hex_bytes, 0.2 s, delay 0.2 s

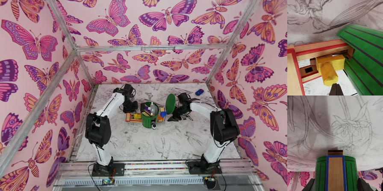R 183 822 440, -62 78 0, -1 -1 -100, 55. L -69 757 446, 36 93 1, 93 -36 5, 0. Camera 888, -1 78 62, 100 1 0

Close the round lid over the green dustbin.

8048007FE80080080067D7FE7FA804800800800FF6
